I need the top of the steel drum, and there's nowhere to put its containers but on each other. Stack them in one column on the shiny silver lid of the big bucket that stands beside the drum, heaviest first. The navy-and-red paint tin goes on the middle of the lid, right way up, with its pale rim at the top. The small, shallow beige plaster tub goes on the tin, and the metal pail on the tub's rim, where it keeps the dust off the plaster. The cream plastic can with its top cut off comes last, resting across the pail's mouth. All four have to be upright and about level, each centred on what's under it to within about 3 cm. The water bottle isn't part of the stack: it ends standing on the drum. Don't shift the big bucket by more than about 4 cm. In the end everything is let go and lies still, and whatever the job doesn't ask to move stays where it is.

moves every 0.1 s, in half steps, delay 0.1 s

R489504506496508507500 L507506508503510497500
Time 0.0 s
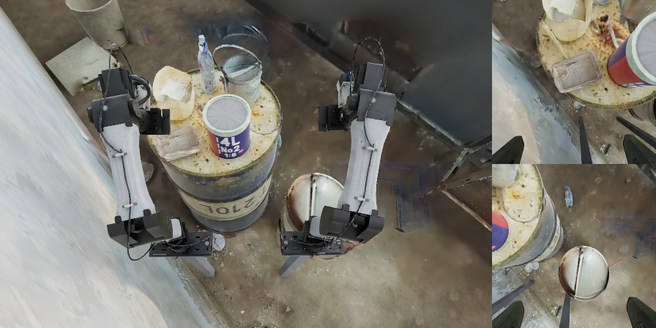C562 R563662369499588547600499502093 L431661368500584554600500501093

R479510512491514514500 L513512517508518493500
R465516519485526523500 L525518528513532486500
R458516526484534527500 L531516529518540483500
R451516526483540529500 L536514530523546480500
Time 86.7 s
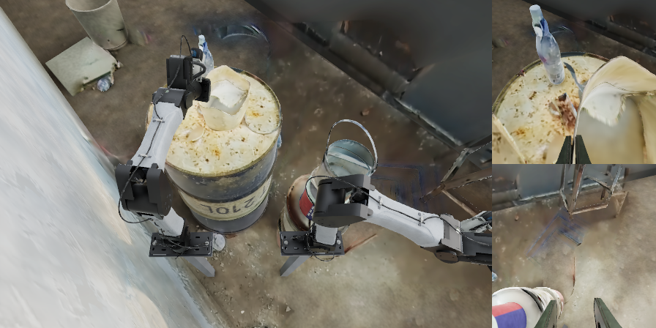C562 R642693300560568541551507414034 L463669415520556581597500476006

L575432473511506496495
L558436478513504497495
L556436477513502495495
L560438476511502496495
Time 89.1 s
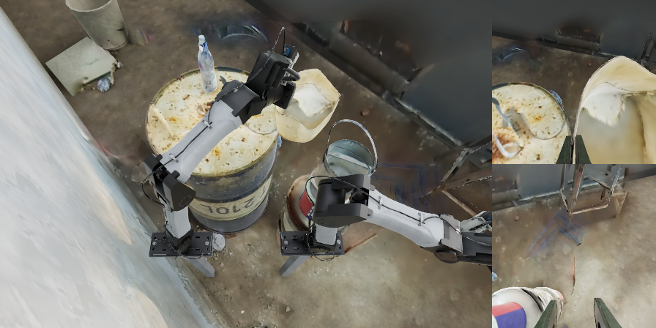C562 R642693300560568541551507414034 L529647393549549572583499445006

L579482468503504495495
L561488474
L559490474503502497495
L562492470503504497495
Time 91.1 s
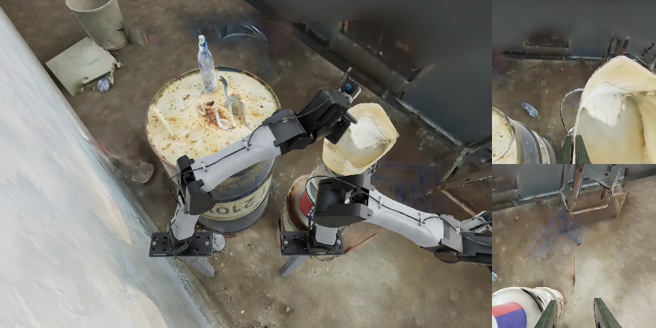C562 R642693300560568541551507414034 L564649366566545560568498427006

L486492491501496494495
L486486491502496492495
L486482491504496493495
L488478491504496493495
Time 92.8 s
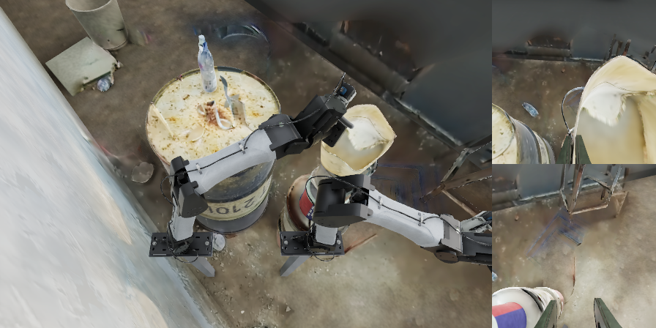C562 R642693300560568541551507414034 L562650365565543562570497429006

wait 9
L510514502497500505495
L518522504494500511495
L519522506494500511495
L523518509496500509495
L517512508496500507495
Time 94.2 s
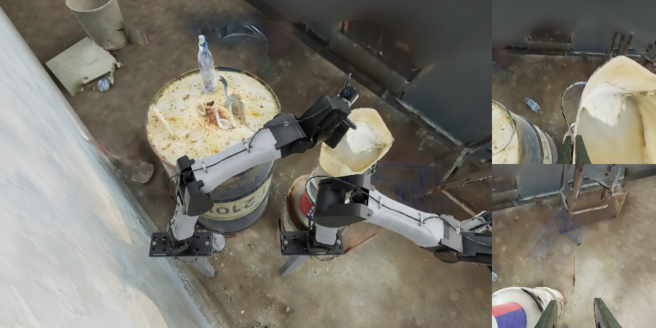C562 R642693300560568541551507414034 L563653366563548561570499429006

L517512508496500507495
L515514507496500507495
L517518508496500507495
L517524508496500509495
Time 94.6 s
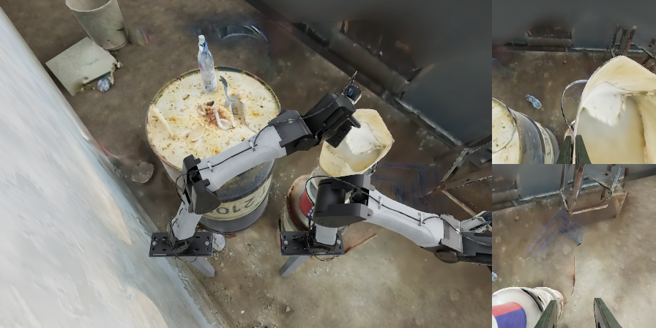C562 R642693300560568541551507414034 L564654366561551560570500429006

L519528508495500511495
L517528508496500509495
L513528507496500507495
L511528505497500505495
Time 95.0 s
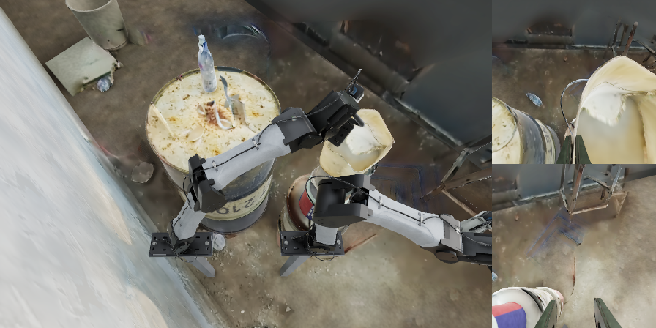C562 R642693300560568541551507414034 L565654366560553560570501429006

L511528505496500507495
L511528505496500507495
L511528505497500505495
L509526504
L509526504497500505495
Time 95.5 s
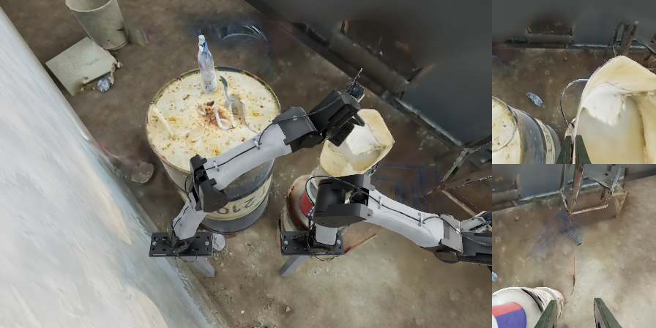C562 R642693300560568541551507414034 L566654367560554560570502429006

L509526504
L507524504
L505524503
L505524503
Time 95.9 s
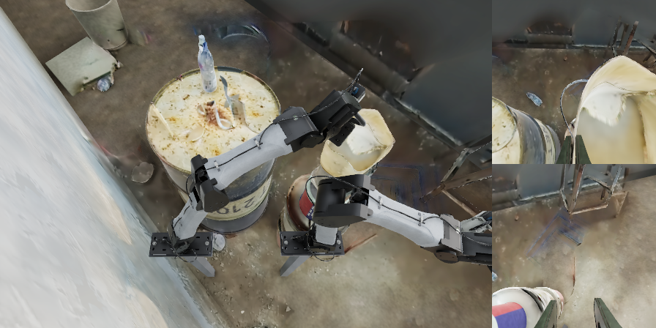C562 R642693300560568541551507414034 L566654367560554560570502429006

L504514501499500504495
L500504500500500500495
L500506500500500500530
L500506500500500502530
L498510498499500504519
L497506497
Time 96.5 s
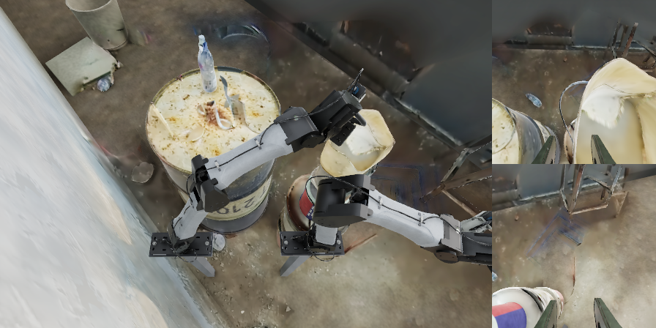C562 R642693300560568541551507414034 L567654367560553560570501429034

L495506497
L497506497
L498482498507502495500
L501460496515502487500
L489424502523500478500
L469390503530496476500
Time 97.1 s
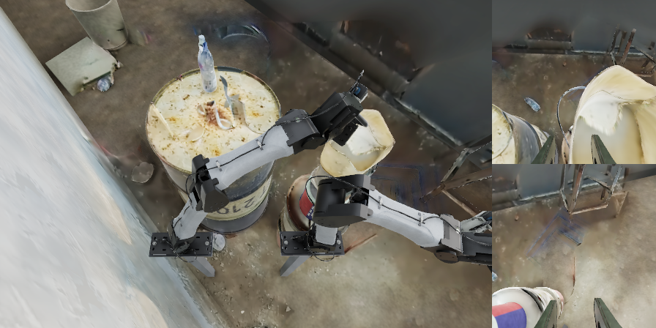C562 R642693300560568541551507414034 L569653368562548562570500429034

L442388522523488480500
L418396539515482487500
L408408554508478490500
L421418550506480489500
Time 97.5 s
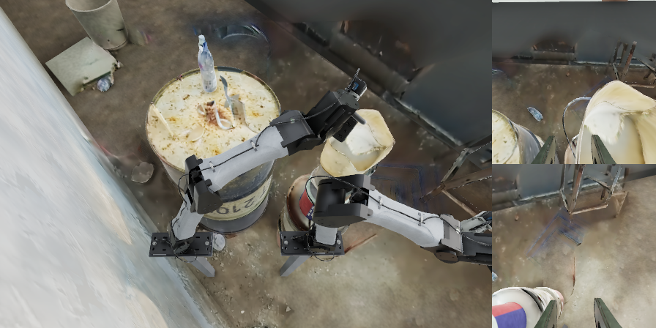C562 R642693300560568541551507414034 L566647370562542566572502431034

L417420552507480487500
L412432548504480491500
L400438556500478492500
L413428544503480488500
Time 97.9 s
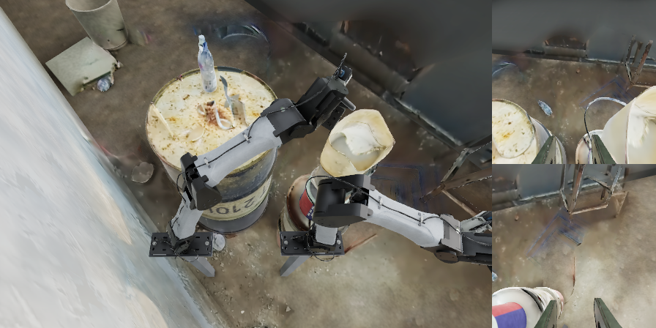C562 R642693300560568541551507414034 L557646378554545571578504438034

L412422538505480485500
L409432531503482488500
L393438538502478492500
L407430531505482489500
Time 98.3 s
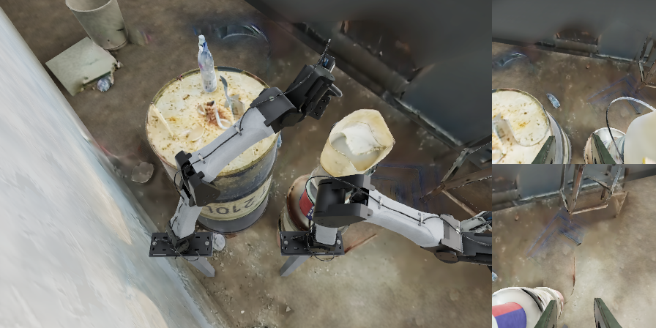C562 R642693300560568541551507414034 L546646386546549574584504446034

L407422525505482485500
L401422522505482487500
L388424525505480489500
L408424519507484487500
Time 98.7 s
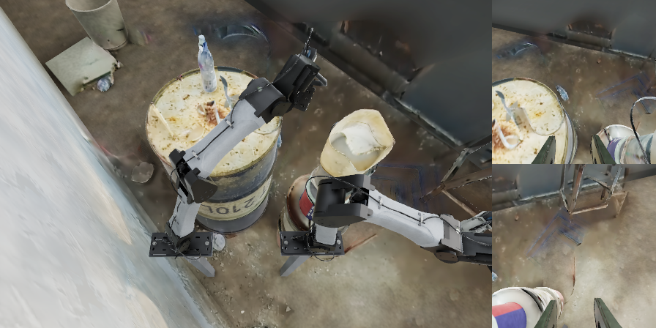C562 R642693300560568541551507414034 L537647391538553576588504453034

L411428515507486487500
L409432513505486487500
L402436516505484489500
L412434511507486487500
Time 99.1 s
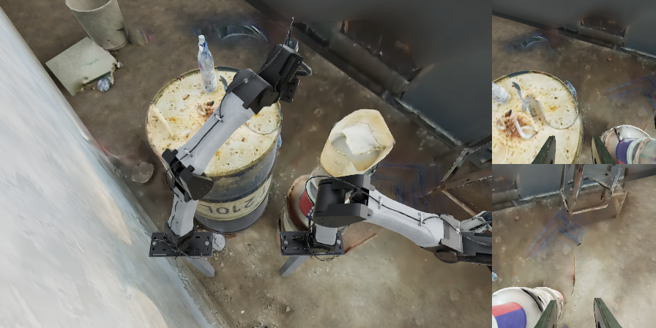C562 R642693300560568541551507414034 L523646397529556578592505462034

L425432504507490487500
L435436498507492487500
L443436500509492488500
L447442497508494490500
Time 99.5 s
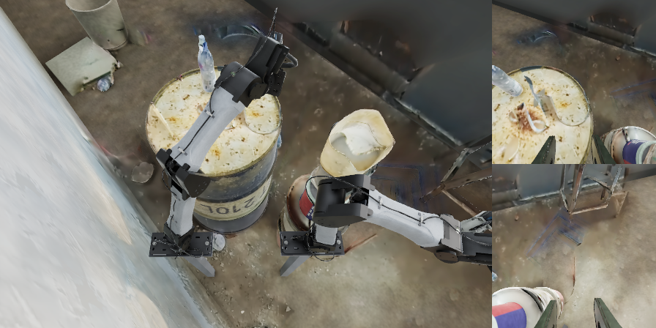C562 R642693300560568541551507414034 L515645400524557578594505467034

L452442496508496490500
L456444495508496490500
L458442495511496488500
L459442493510496490500
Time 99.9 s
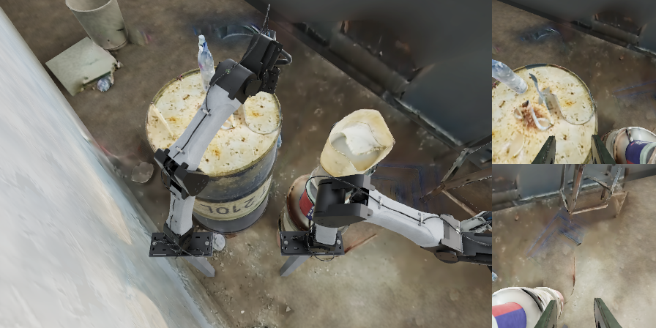C562 R642693300560568541551507414034 L511645402521558578595505471034

L457444493508496490500
L461444492510498490500
L469442491511498488500
L474446488510500490500
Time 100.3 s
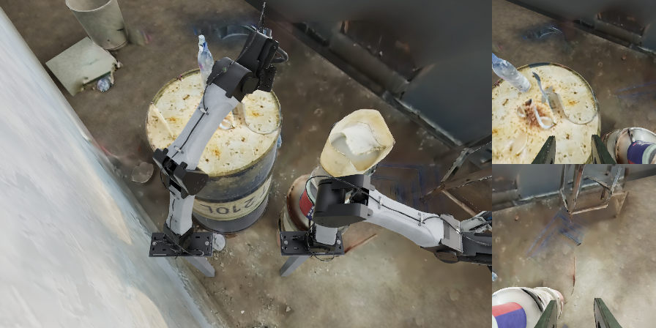C562 R642693300560568541551507414034 L508645403520559578596505472034

L476444487510500490500
L476444489510500490500
L476444489510500490500
L478454489510500492500
L484466488507500495500
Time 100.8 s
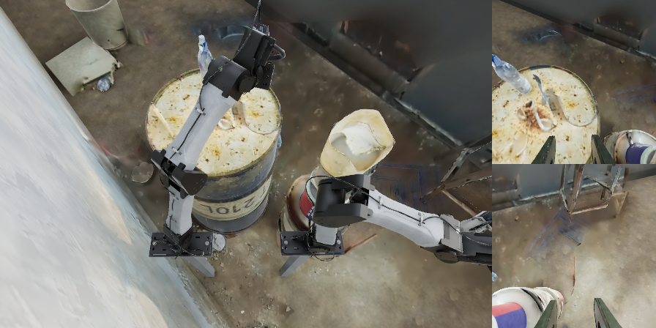C562 R642693300560568541551507414034 L507641402521557580596503473034

L493484494
hold
L505510507
L505510507
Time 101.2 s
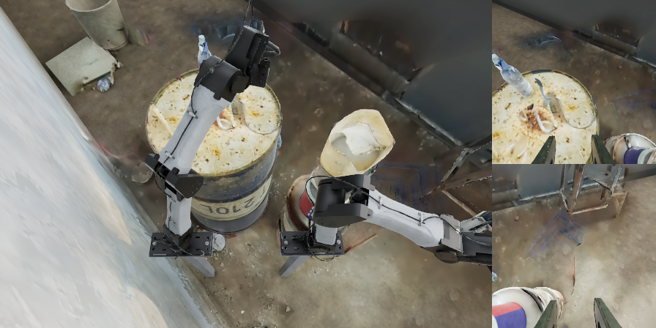C562 R642693300560568541551507414034 L505636401522553581596501473034

L505510507
L505510507
L505510505
L505510505
L503508505
L502504502
hold
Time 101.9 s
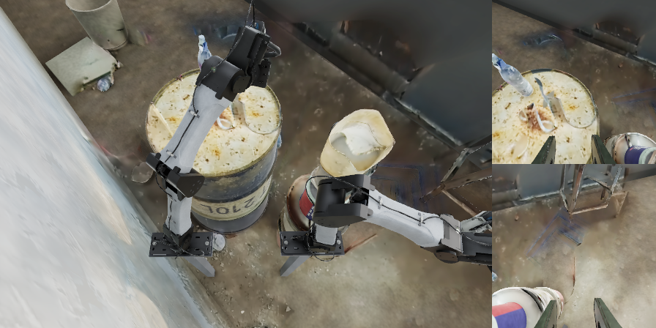C562 R642693300560568541551507414034 L505637401522554581596502473034

hold
hold
hold
hold
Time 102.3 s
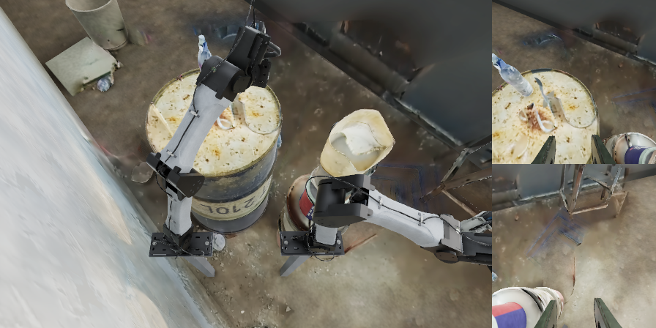C562 R642693300560568541551507414034 L505638401522554581596502473034

hold
hold
hold
hold
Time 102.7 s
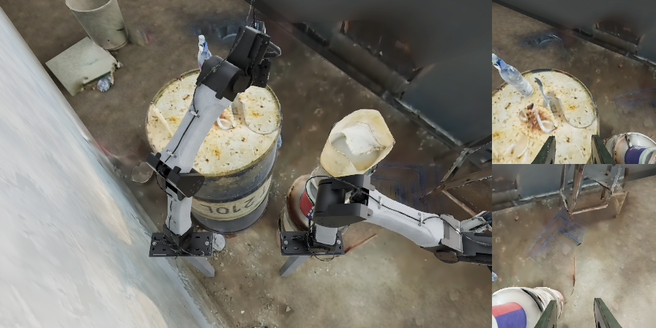C562 R642693300560568541551507414034 L505638401522554581596502473034

hold
hold
hold
hold
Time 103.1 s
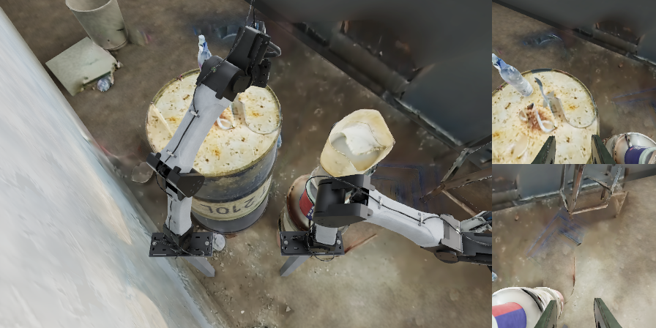C562 R642693300560568541551507414034 L505638401522554581596502473034

done
